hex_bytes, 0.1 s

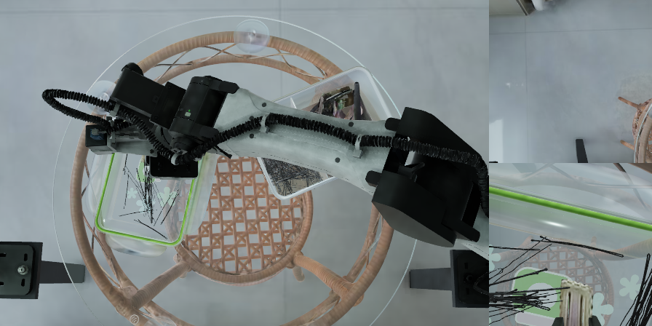R -130 835 182, -35 94 -2, -3 0 100, 16. L -444 540 291, 2 89 46, 100 -1 -2, 94. Camera 854, -1 98 20, 100 1 0

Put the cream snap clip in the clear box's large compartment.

7DD8007477ED7B38C5E9E800800800800800800000
